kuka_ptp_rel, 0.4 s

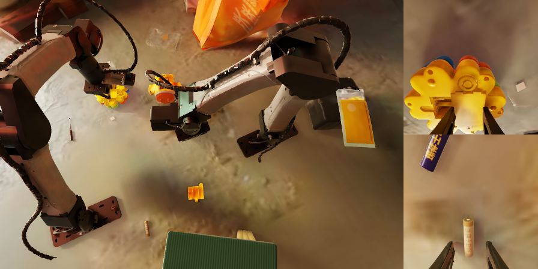R joints 68 91 47 -43 9 71, 123 -86 14, 17 -2 -99, -8 -100 0, 39. L joints -28 123 99 -66 0 86, 362 115 49, 0 1 -100, -91 41 0, 34. Camera -122 -20 701, 30 -13 -94, -42 -91 -1

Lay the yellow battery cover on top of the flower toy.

R: PTP_REL {A1 -0.09, A2 0.29, A3 0.39, A4 -0.47, A5 -0.23, A6 -0.49}
R: GRIP(0.0)
L: PTP_REL {A1 0.00, A2 0.00, A3 -0.06, A4 0.05, A5 0.00, A6 -0.01}
L: GRIP(46.1)
